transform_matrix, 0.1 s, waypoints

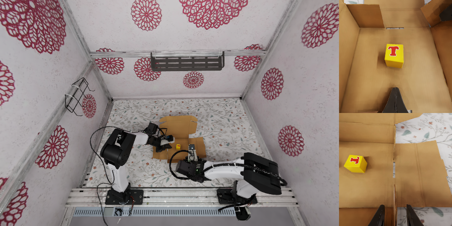R 206 -76 48, 75 -3 -66, 1 -100 6, 31. L 288 56 16, -2 -76 -65, -100 2 0, 0. Camera -126 41 891, 63 1 -78, -1 -100 -2
right matrix: 0.658 0.014 0.753 0.206 0.053 -0.998 -0.027 -0.076 0.751 0.058 -0.658 0.048; gripper: 0.031
left matrix: -0.014 -1.000 -0.019 0.288 -0.647 0.024 -0.762 0.056 0.762 0.002 -0.647 0.016; gripper: 0.000

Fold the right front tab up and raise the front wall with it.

right matrix: 0.648 0.039 0.760 0.206 0.055 -0.998 0.005 -0.074 0.759 0.038 -0.650 0.051; gripper: 0.014
left matrix: -0.015 -1.000 -0.021 0.288 -0.645 0.026 -0.763 0.055 0.764 0.002 -0.646 0.016
